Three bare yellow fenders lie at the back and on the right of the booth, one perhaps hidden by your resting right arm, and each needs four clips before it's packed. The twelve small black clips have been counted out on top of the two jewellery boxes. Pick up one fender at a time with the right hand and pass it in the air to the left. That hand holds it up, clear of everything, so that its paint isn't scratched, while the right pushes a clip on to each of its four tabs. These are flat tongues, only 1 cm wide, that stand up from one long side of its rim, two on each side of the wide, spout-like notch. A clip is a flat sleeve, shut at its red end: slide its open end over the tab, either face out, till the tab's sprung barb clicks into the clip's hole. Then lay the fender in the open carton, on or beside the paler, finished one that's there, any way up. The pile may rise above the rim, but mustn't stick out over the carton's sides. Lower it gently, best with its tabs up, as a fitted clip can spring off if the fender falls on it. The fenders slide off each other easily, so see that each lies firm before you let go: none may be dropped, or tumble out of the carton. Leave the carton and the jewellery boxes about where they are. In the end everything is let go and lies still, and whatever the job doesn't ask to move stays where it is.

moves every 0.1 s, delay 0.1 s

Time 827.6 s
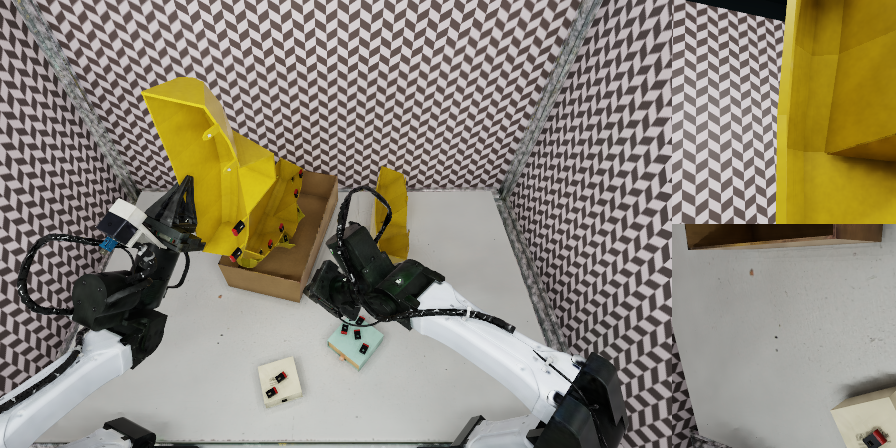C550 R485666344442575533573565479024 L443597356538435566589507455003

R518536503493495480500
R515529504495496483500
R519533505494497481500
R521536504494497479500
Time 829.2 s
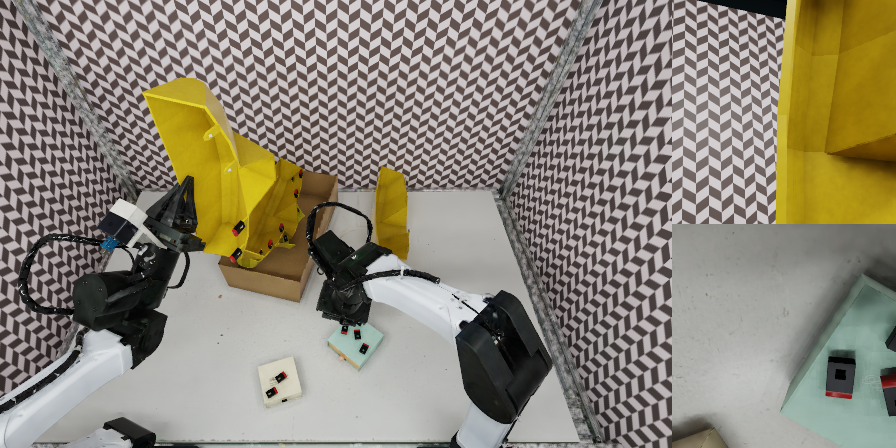C550 R497694346482597513596521480024 L443598357538435566589507455003

R511511503498500491500
R510509502498500493500
R509506501498500494500
R508504501498500495500
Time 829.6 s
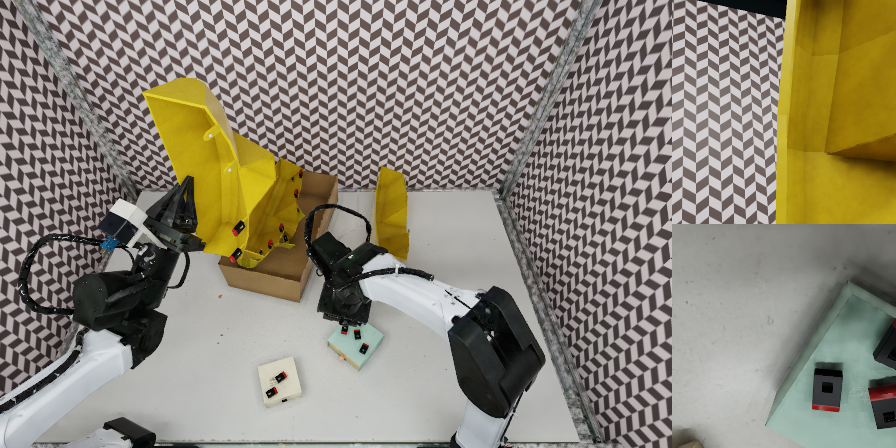C550 R498695347485598512596517480024 L443598357538435566589507455003

R508504501498500495500
R508504501498500495500
R507504501498500495500
R507504500499500496500
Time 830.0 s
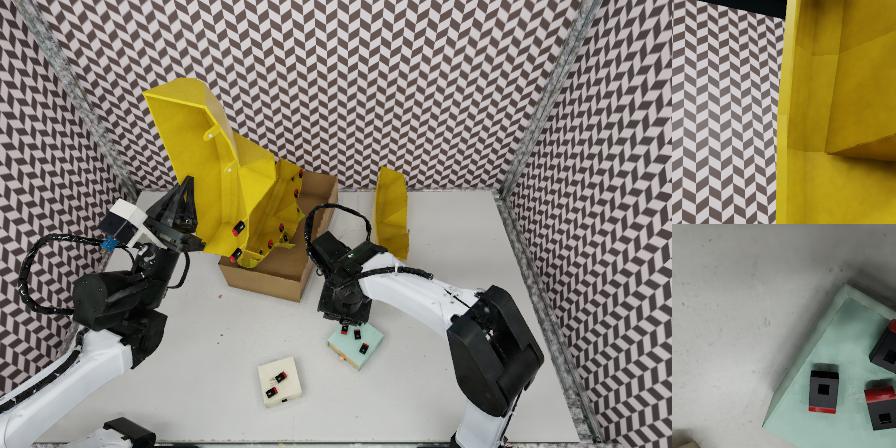C550 R499696347487598512597515480024 L443598357538435566589507455003

R505502499
R503501499
hold
hold
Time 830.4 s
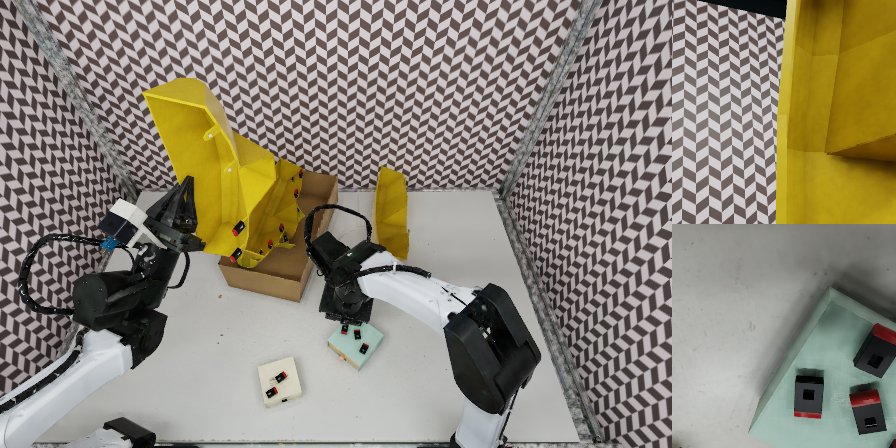C550 R500696347489599511597513480024 L443598357538435566589507455003

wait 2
R501509498498500498500
R501518497496500497500
R502518497496500497500
R502520496495500496500
R502518496496500497500
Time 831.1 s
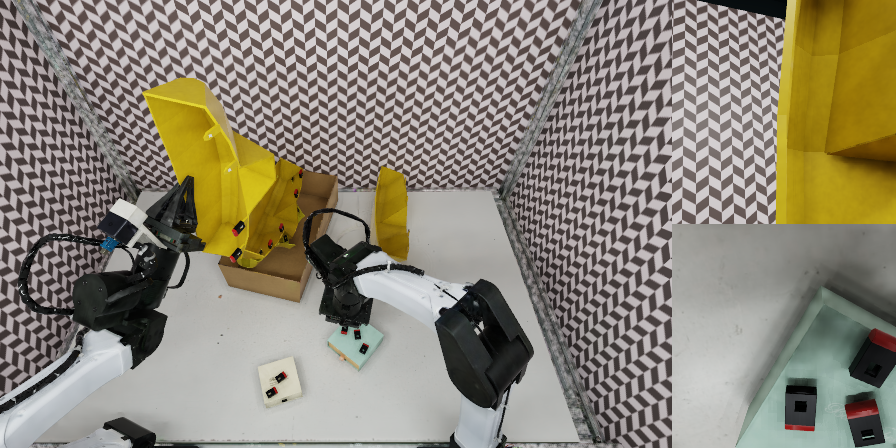C550 R501700347493599508597509479024 L443598357538435566589507455003

R502518496495500497500
R502517497496500497500
R502515497496500497500
R501513497497500498500
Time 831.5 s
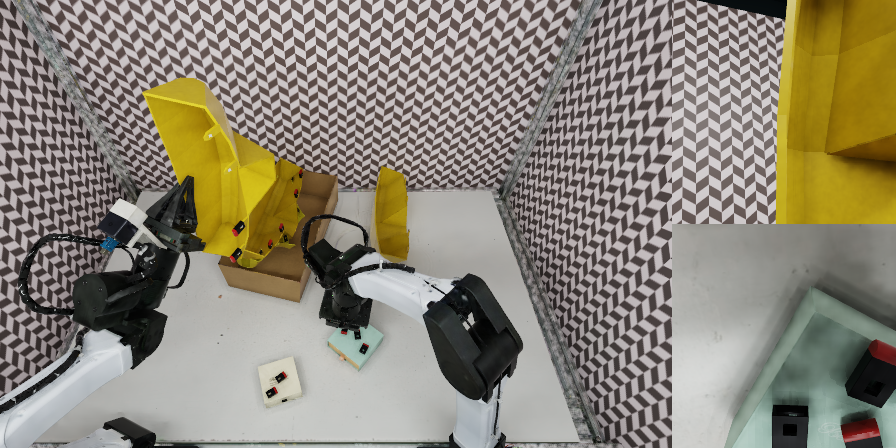C550 R501705346496600504598505479024 L443598357538435566589507455003

R501512497497500498500
R501511497497500498500
R501511497497500498500
R501508497
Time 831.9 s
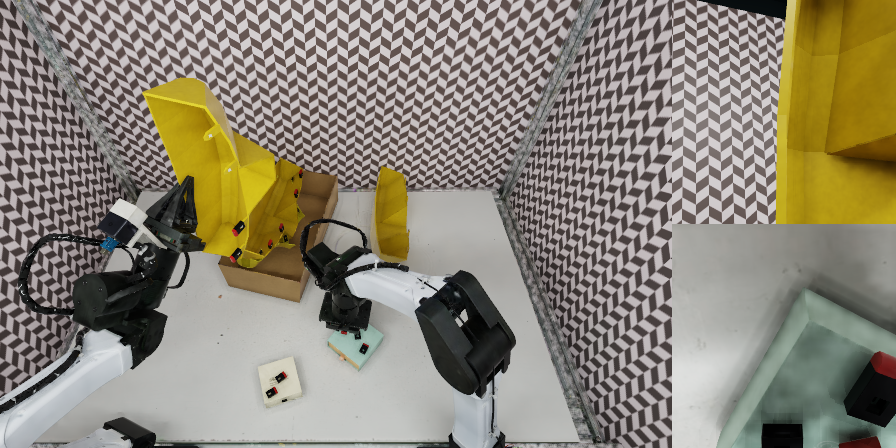C550 R502708345498600501598502479024 L443598357538435566589507455003

R500505498
R500503499
R500503499
R500503499
R500503499
R500503499
R500502499
R500502499
R500502499
R500502499
R500502499
R500502499
R500502499
hold
R500502499
R500502499
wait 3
R500502499500500500476
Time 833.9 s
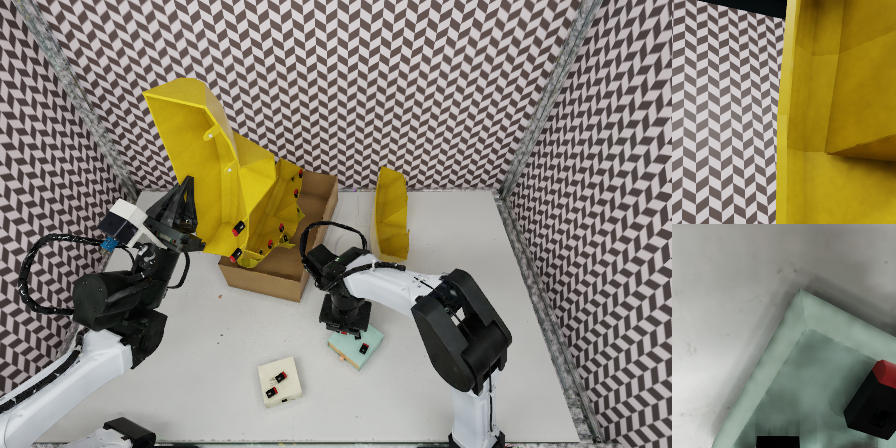C550 R502708345499600500598501479024 L443598357538435566589507455003

R500502499500500500476
R499501499500500500488
R499501499500500500488
R499501499500500500488
R499496501501500501490
R498489502503500502490
R496478504506500505490
R495467506509500508490
R490450504510501511490
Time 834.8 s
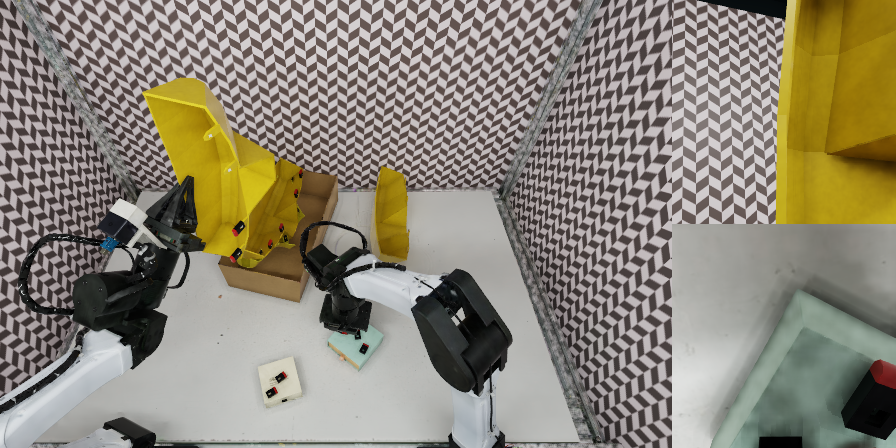C550 R502708345498600501598502479013 L443598357538435566589507455003

R486435502511501515490
R480425498511502520490
R476419495511503524490
R472416492511504527490
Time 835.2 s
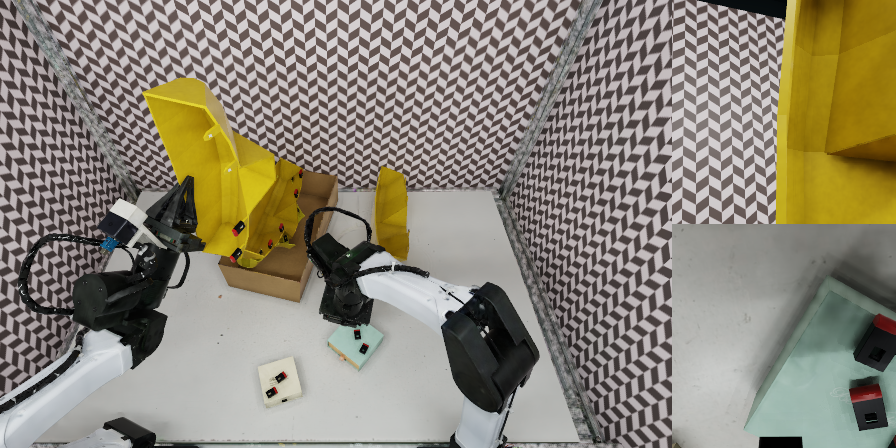C550 R499693346484598511596518479013 L443598357538435566589507455003

R470416489510504528490
R470416489510504529490
R470416489510504530490
R470414490511505531490
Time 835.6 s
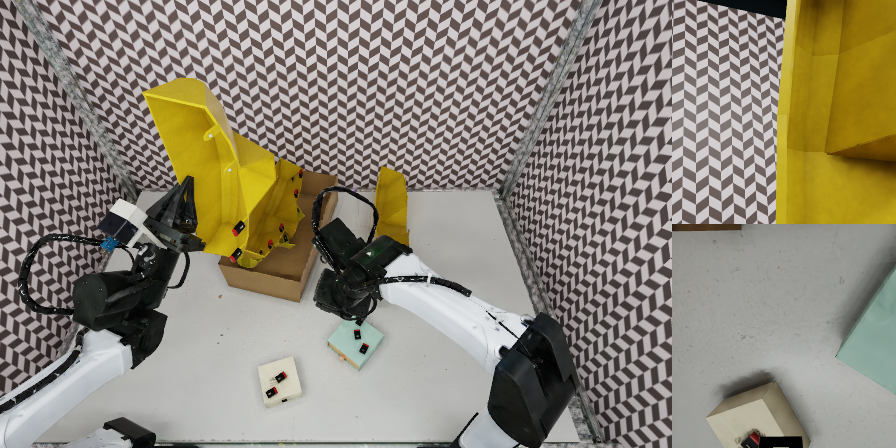C550 R491674343463591520588541478013 L443598357538435566589507455003

R477431494509504525490
R476429494510503525490
R476424494510504527490
R472413491512504531490
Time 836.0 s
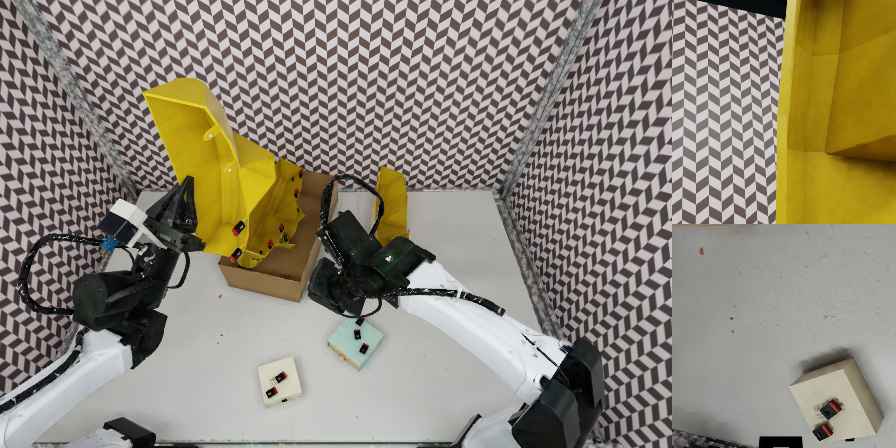C550 R485661341448581526579558478013 L443598357538435566589507455003

R478423494512503527490
R479419494512503528490
R479416493512504529490
R482427494510503525490
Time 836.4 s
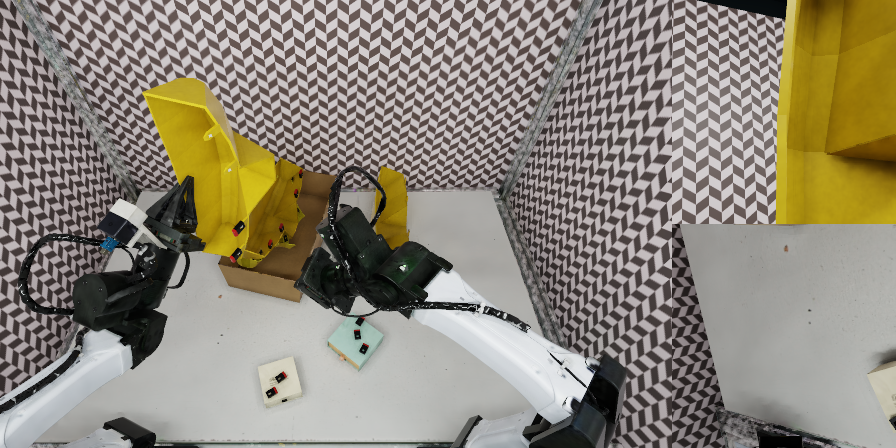C550 R478647340434568533565573480013 L443598357538435566589507455003

R483418492512503527490
R483410493513504530490
R487421493512504526490
R487413493513505528490
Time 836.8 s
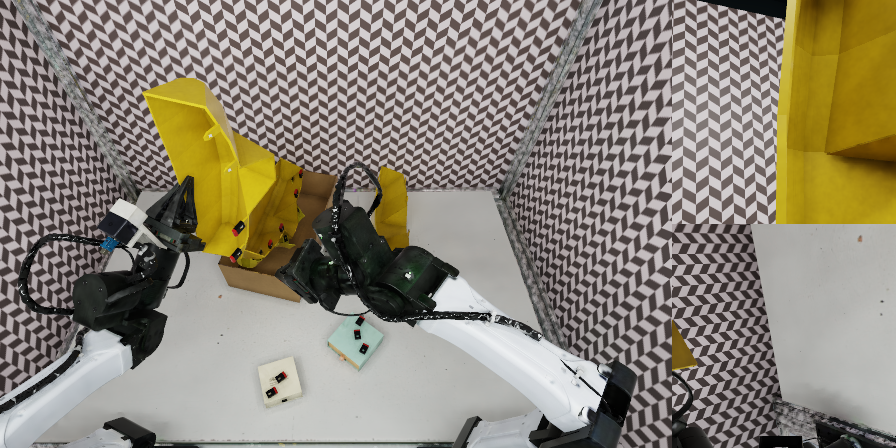C550 R471634337424553537551585484013 L443598357538435566589507455003

R495428496511505523490
R492417494512505527490
R491408492513505530490
R494416492512505527490
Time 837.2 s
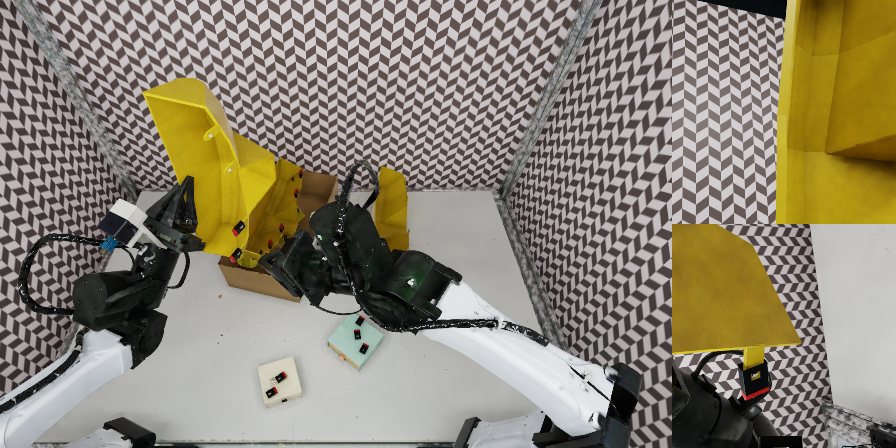C550 R466623336418540542538592487013 L443598357538435566589507455003

R494409492513505530490
R500427495510505524490
R497418493511505527490
R494408492512505531490
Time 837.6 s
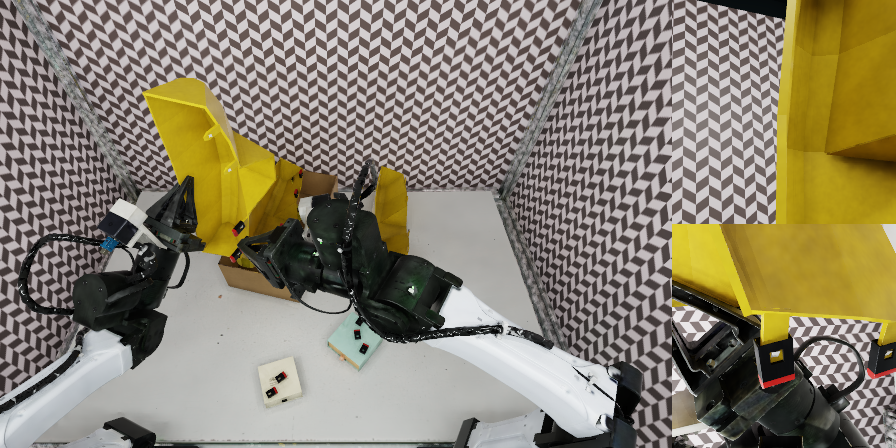C550 R462610335414523546522597493013 L443598357538435566589507455003

R496419493511505527490
R497424503509505525490
R498429513508505523490
R501438511507504520490
